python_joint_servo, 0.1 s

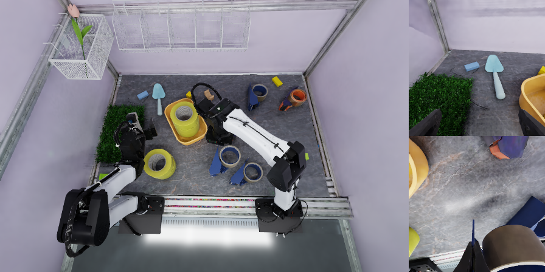R joints 45 115 106 -85 -3 57, 253 -39 138, -9 0 -100, -23 -97 2, 3. L joints -3 72 17 39 -13 -1, 359 319 135, 95 16 -28, 16 -99 -3, 92. Camera 0 0 851, 38 3 -93, 2 -100 -3
right.servo_j([0.780, 2.002, 1.856, -1.491, -0.053, 1.000])
right.gripper.move(0.003)
left.servo_j([-0.054, 1.261, 0.297, 0.682, -0.220, -0.026])
left.gripper.move(0.092)

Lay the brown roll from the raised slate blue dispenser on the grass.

right.servo_j([0.731, 1.911, 1.863, -1.536, -0.020, 1.095])
right.gripper.move(0.000)
left.servo_j([-0.137, 1.030, 0.254, 0.433, -0.195, -0.001])
